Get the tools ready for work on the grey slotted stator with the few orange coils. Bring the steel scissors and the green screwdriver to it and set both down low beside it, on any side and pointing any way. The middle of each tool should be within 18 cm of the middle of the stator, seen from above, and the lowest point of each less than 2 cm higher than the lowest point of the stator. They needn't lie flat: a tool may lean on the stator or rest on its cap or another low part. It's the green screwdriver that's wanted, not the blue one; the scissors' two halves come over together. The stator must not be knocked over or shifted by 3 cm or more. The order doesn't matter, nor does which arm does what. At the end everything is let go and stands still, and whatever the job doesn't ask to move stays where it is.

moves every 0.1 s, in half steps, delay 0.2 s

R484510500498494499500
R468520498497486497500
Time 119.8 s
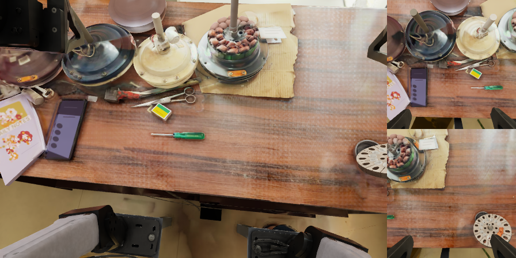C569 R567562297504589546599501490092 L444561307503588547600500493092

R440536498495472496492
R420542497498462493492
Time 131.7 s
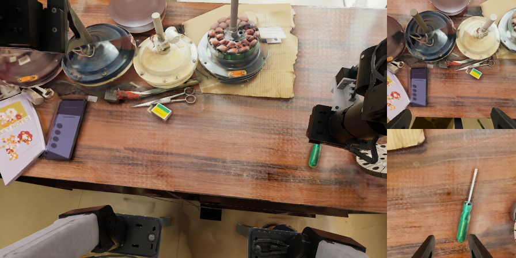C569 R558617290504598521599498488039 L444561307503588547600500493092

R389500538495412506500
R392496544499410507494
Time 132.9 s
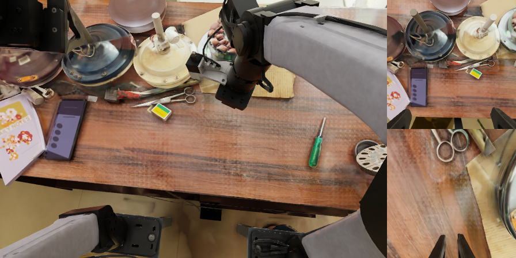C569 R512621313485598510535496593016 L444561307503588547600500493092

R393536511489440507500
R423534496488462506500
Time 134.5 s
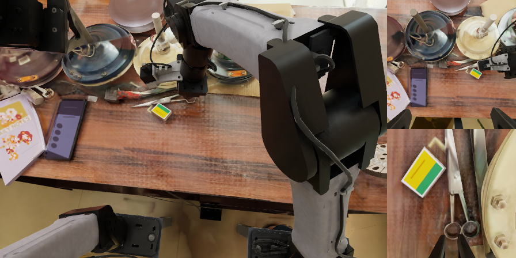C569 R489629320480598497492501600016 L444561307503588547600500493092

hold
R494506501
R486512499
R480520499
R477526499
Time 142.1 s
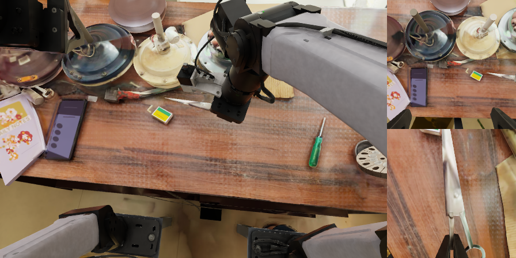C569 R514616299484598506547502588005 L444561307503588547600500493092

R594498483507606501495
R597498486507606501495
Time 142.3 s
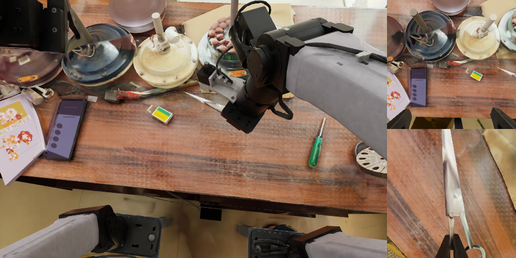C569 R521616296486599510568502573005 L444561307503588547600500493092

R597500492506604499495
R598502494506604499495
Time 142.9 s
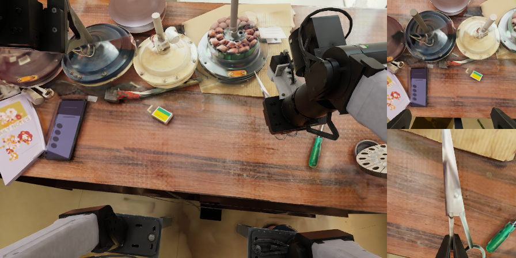C569 R544615294498599517600501505005 L444561307503588547600500493092

R603506517504602495495
R602506524504602495495
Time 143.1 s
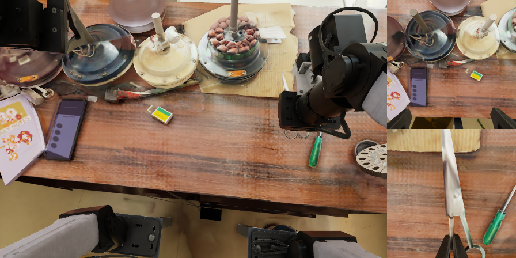C569 R551615295502599517598501480005 L444561307503588547600500493092

R607502533505602494495
R610498536506602492495
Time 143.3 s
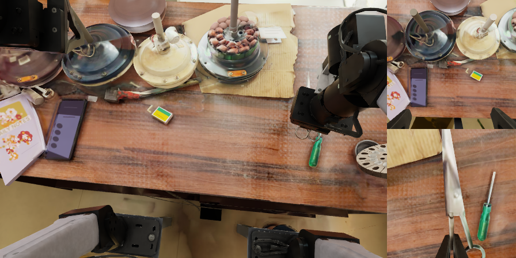C569 R558617295507599514590500456005 L444561307503588547600500493092

R617498534506604492495
R621500532504604493495
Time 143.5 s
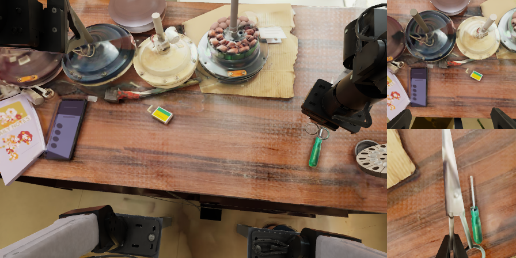C569 R564617297509599513580500440005 L444561307503588547600500493092

R625510527502600494495
R625520524501596493495
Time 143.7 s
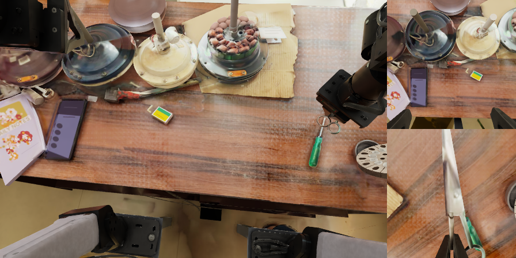C569 R576616302514598510557500418005 L444561307503588547600500493092

R599540511498572493495
R574554504497548495495
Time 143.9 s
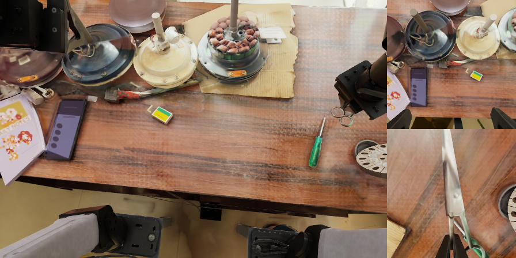C569 R586618305516598508536501407005 L444561307503588547600500493092

R544558500498526493495
R532554502501516493495
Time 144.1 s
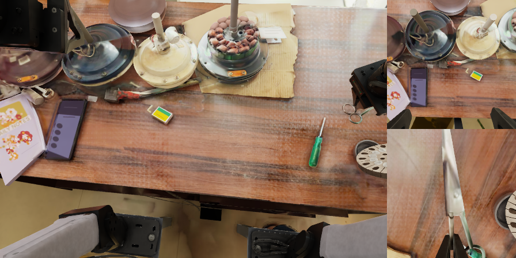C569 R591622305516599503522499402005 L444561307503588547600500493092

R523550503502510491495
R517552495501508493495
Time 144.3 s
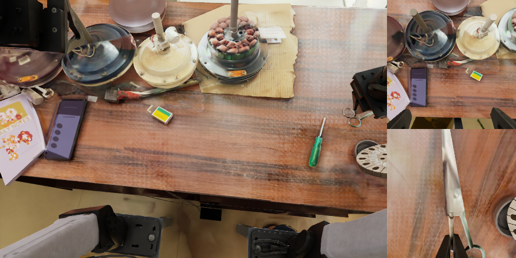C569 R593625306517599502519499402005 L444561307503588547600500493092

R513552490498506493495
R512548489498506493495
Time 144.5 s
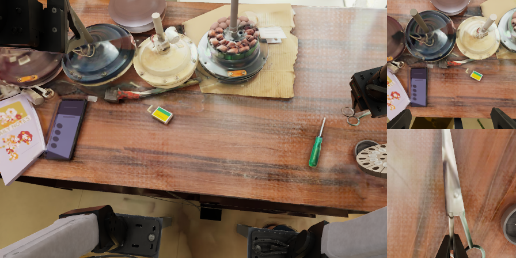C569 R594627307517598503518500402005 L444561307503588547600500493092

R512538489498506493495
R512534489497506495495
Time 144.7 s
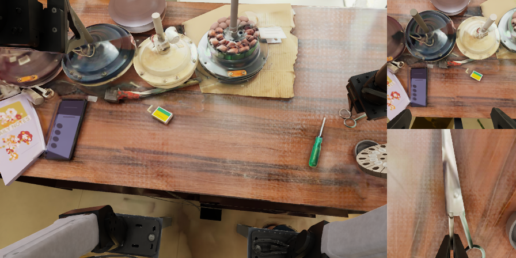C569 R594630307517598504518500402005 L444561307503588547600500493092

R513526487497506495495
R511524486497506495495
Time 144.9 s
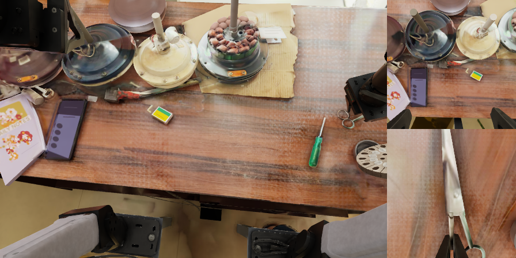C569 R594632307517598504518501402005 L444561307503588547600500493092

R508520484497506495495
R507520482495504496495
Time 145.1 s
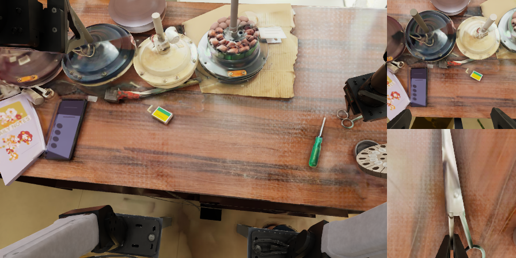C569 R594632308518598505518501402005 L444561307503588547600500493092

R508518481494504495495
R508518484494506495495
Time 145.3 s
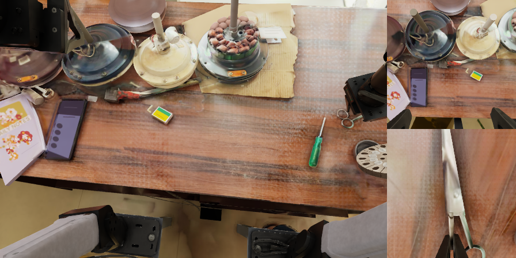C569 R594632308518598505518501402005 L444561307503588547600500493092

R507514485495504496495
R506510489
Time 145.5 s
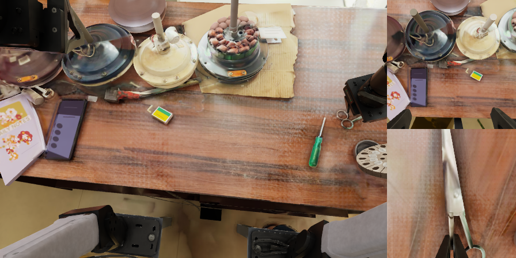C569 R594633307518598504517500402005 L444561307503588547600500493092

R505504494
hold
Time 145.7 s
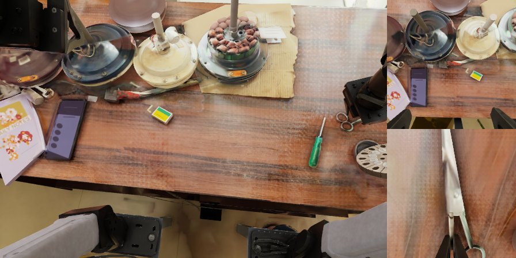C569 R595635306519598502516499401005 L444561307503588547600500493092

hold
hold
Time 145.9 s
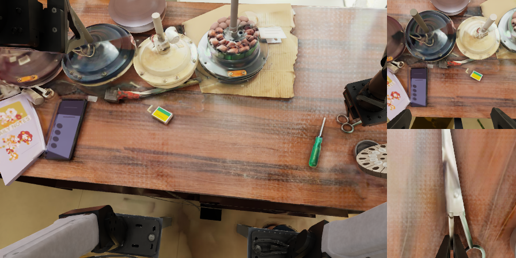C569 R595635305520598502516499401005 L444561307503588547600500493092

hold
hold
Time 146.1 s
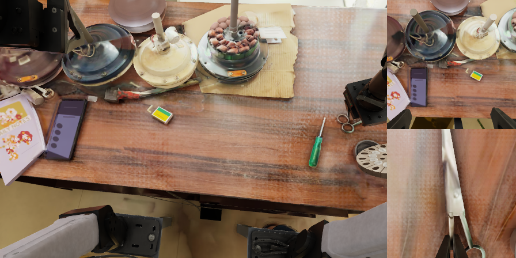C569 R595635305520598502516499401005 L444561307503588547600500493092

R497500500500500500514
R497500500500500500507
R497500500500500500505
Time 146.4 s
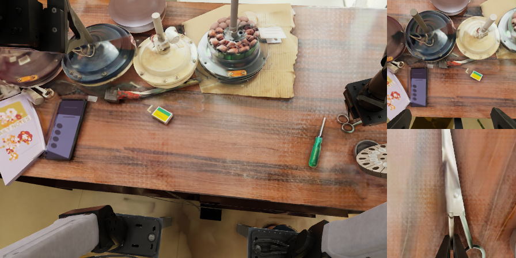C569 R595635305520598502516499401007 L444561307503588547600500493092

R497498500
R497484500
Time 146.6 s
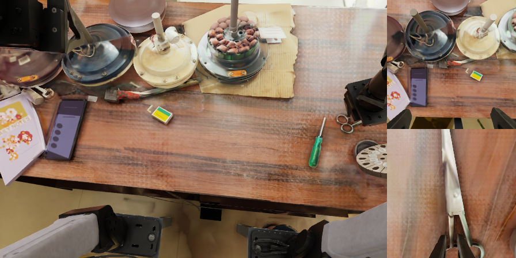C569 R595635305520598502516499401013 L444561307503588547600500493092

R497470500
R499444502
